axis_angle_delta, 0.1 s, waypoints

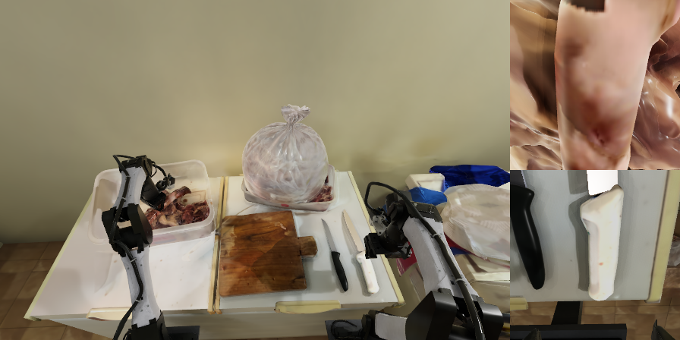R 200 -366 152, 1 -1 -100, -2 -100 1, 64. L 470 422 70, -2 0 -100, -54 -84 1, 29. Camera -89 6 886, 68 0 -74, -3 -100 -3

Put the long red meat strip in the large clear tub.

right position: 0.0 0.0 0.1; rotation: -0.11 -0.96 -0.27 0.4; gripper: 6.4
left position: 0.1 0.0 0.5; rotation: 0.26 -0.96 0.04 0.3; gripper: 6.0
